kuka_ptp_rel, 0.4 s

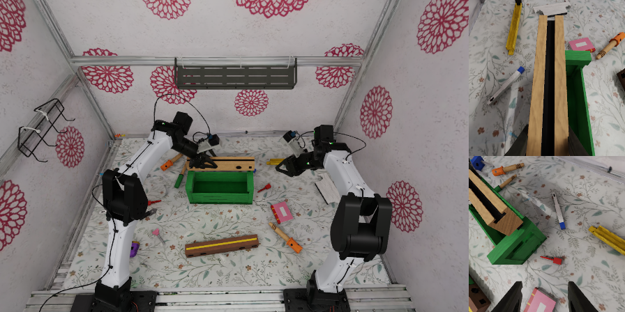R joints -5 101 84 -48 -40 -33, 412 -233 186, 38 61 -70, 67 -70 -25, 48. L joints -18 134 128 -67 47 65, 441 23 175, -4 -76 -65, -100 4 2, 34. Camera -117 -51 881, 64 0 -77, -1 -100 -1

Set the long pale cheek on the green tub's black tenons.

R: GRIP(48.3)
L: PTP_REL {A1 -0.02, A2 0.04, A3 -2.31, A4 2.73, A5 -0.26, A6 0.15}
L: GRIP(0.0)
